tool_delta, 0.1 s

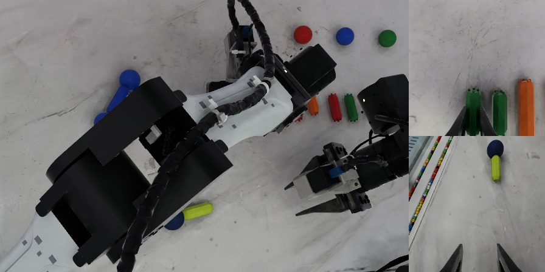R 339 678 197, -62 74 -25, -36 2 93, 39. L 233 706 357, -4 89 46, 99 -2 12, 16. Camera 728, 25 89 37, 96 -27 0

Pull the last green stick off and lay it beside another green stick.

R500500500500500500501 L499496503502500501484
